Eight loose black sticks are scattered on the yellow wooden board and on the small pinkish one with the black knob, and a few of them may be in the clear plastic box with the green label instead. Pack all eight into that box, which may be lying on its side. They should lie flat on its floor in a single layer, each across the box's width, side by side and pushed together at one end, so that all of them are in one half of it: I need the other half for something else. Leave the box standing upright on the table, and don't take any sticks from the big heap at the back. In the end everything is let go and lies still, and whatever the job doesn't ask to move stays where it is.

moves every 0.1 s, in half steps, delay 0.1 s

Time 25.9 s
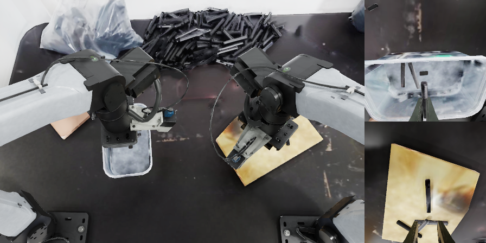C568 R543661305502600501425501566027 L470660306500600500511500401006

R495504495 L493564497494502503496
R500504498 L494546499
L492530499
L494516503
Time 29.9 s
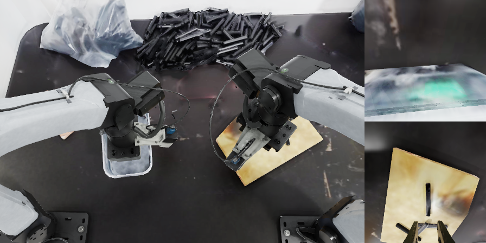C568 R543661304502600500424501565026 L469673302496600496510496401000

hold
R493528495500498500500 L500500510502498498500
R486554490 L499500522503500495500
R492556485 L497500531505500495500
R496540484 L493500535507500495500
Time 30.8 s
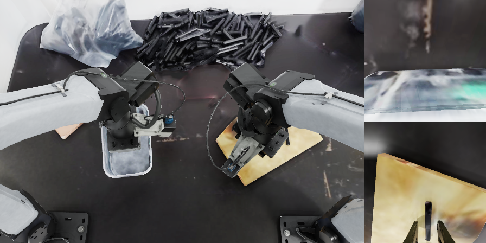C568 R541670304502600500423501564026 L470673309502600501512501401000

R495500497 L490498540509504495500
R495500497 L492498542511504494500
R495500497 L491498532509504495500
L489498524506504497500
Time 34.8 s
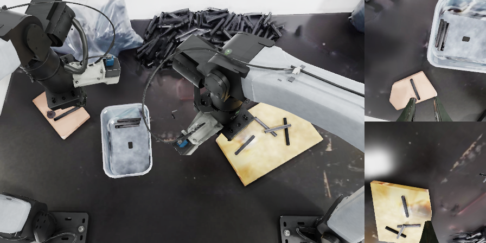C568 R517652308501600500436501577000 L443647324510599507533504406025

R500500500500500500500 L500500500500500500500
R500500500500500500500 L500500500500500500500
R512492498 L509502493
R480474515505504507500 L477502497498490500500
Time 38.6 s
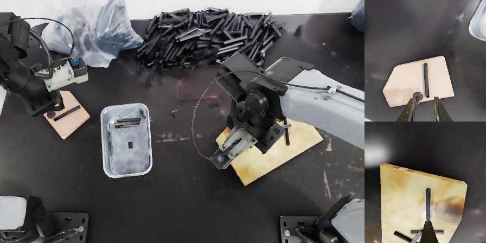C568 R537662304502600499431501572000 L429660327513599511551503414026

L507510505497498492500
L505510505497500494500
L505510505497500494500
L505510505
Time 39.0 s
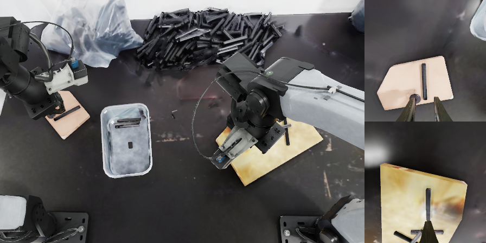C568 R537662304502600499431501572000 L429661326514598511553502415026

L505510505
L505510505
L503510506
L503506506
L501502504
L501500506
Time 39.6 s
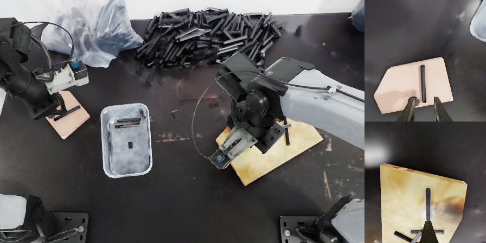C568 R537662304502600499431501572000 L429663326515598509553500415026

L501500506
L501500504
L501500506
L501500504
L501500506
L501500504
L501500504
L501500506
R500502500500500500526 L501526506
R500506500500500500526 L501554506
R500514500500500500516 L501558496
R502522498 L500546488
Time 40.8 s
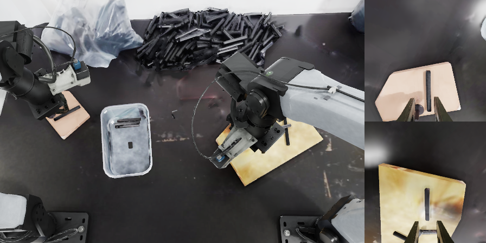C568 R537662304501600500431501572025 L429666328516598512553502415026

R503536493499498496500 L499522496
R507548491501498494500 L500510498
R508550489499498492500 L500506498
R512548484495500491500 L500506498
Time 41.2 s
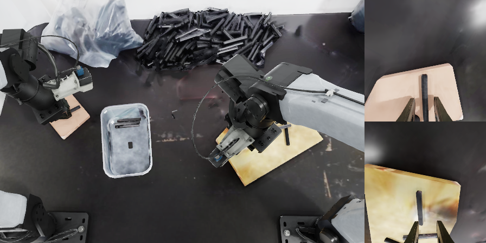C568 R536665307498600505431495573025 L429671327516598510553500415026

R510538484493498491500 L500506500
R509530482493498493500 L500504500
R508524485493498493500 L500504500
R507522483493498493500 L502504500
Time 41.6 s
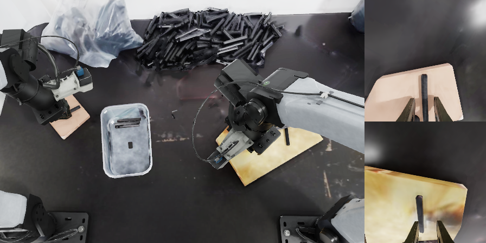C568 R537668307499600505432496573025 L429671327516598510553500415026

R506520485493498493500 L502504500
R506520485493498493500 L500504500
R506520485493498493500 L500504500
R506520485493498493500 L500504500
R506520485493498493500 L500504500
R506516485493498495500 L500504500
R502510488495496497500
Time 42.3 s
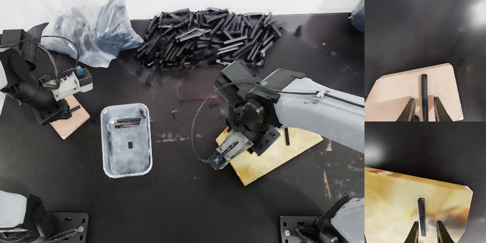C568 R537670306501600504432498573025 L429671327516598510553500415026

R501506494
R499504494
R501504494
R501504494
R501504494
R499504494
R499504494
R499504496
R499502496
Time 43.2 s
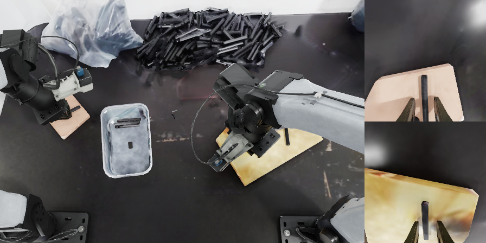C568 R537670305502600503432499573025 L429671327516598510553500415026

R499502496
R499502496
R499502496
R499502496
R499502496
R499502496
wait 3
R500502498500500500475 L500500500502500500474
R500500498500500500475 L500500500502500500474
R500500500500500500493 L501500496500500500494
R500500500500500500494 L501500496500500500495
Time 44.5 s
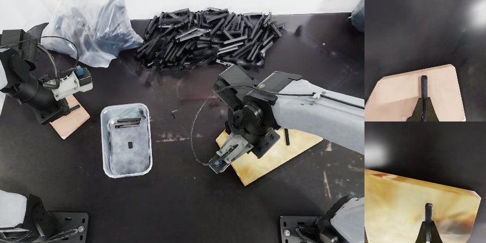C568 R537671305502600502431500573007 L429671328516598511553500415006

R500500500500500500494 L501500496500500500495
R500500500500500500494 L501500496500500500495
R491450505500512502494 L502460502500504500495
R481398511500522502494 L502418510500508500495
R432376529507530509494 L488380524504508501495
R387380542515534516494 L471358549518508501495
R363422533512536512494 L444368545518502501495
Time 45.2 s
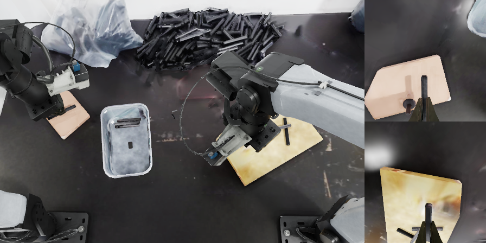C568 R533658305504600500436503577007 L428662325517599503551494414006

R356458526505540509494 L427384537514498500495
R352478525503544508494 L446420530512498500495
R350478527503546508494 L476456526510504500495
R348474527503550510494 L498482514506506499495
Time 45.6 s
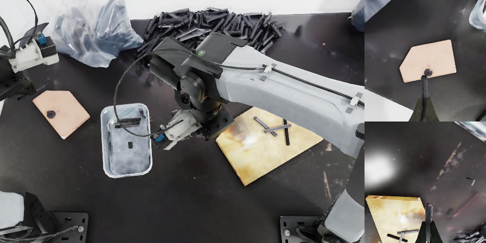C568 R509652309503600502446500584007 L418647330516598508554498416006

R348474527504552512494 L500484510
R346476527507554519494 L500482510
R346480527510556527494 L500482510
R370500522508554527494 L500482510
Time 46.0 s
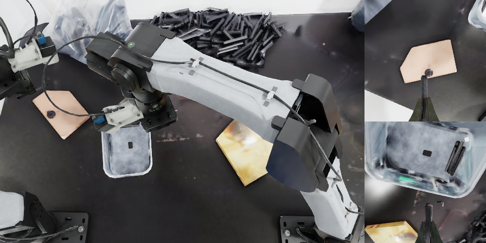C568 R483650313499600504465496594007 L418647330517598507552497415006

R394520518506550523494 L500482510
R441532511500536510494 L500482510
R469532511498524502494 L500482510
R485514510500516502494 L500484510
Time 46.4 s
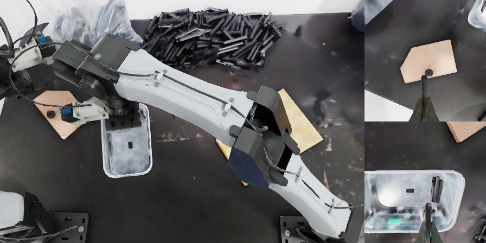C568 R469656314493600506483492598007 L418647330517598508552498415006

R489496510503510504494 L499488508
R491486509503508506494 L501492504
R491484509503506506494 L500494502
R493486507503506506494 L500496502
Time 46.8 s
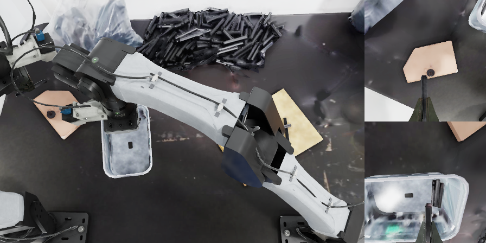C568 R468658314494600506487493599007 L418645331517598509552499415006

R493486509503504506494 L500496502
R493488507503504504494 L500496502
R493488507503504504494 L500496502
R493486507503504504494 L500496502
R493488507503504506494 L500496502
R493490507503504504494 L500496502
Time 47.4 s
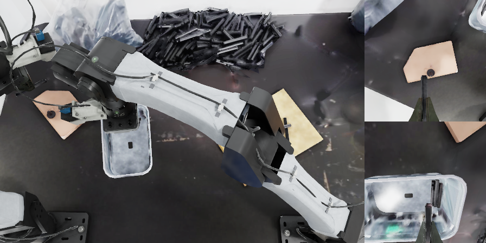C568 R468657314494600506487493599007 L418645331517598509552499415006

R495490507
R495490507503504504494
R493490509503504506494
R495492507
